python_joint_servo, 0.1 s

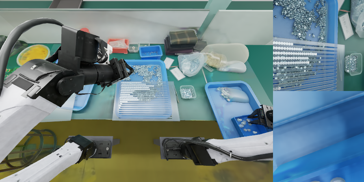R joints -69 118 85 -60 0 37, 138 -580 27, -1 2 -100, -96 27 1, 21. L joints -24 66 61 -41 18 -43, 278 52 225, 48 -55 -68, 3 -77 64, 62. Camera 52 2 559, 41 1 -91, 1 -100 0
right.servo_j([-1.201, 2.051, 1.491, -1.041, 0.008, 0.650])
right.gripper.move(0.021)
left.servo_j([-0.418, 1.160, 1.069, -0.717, 0.315, -0.756])
left.gripper.move(0.062)

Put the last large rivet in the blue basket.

right.servo_j([-1.197, 1.901, 1.486, -1.059, 0.016, 0.636])
right.gripper.move(0.028)
